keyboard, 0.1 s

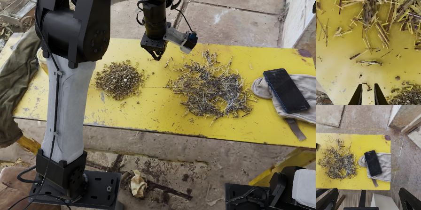R 302 245 323, 5 88 48, 99 1 -11, 95. L -25 519 492, 0 100 1, -27 1 -96, 20. Camera 551, -4 86 51, 100 5 0

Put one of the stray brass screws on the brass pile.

L> d1 f2 x1
